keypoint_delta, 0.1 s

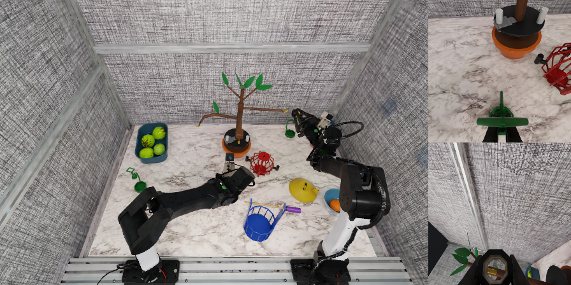R 351 601 662, -40 -20 90, 3 97 23, 31. L 53 749 454, 3 60 80, 100 0 -4, 7. Camera 887, -1 77 64, 100 1 0

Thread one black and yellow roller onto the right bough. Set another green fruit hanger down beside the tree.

R498489495502525506500465493 L501498501493499500508499499
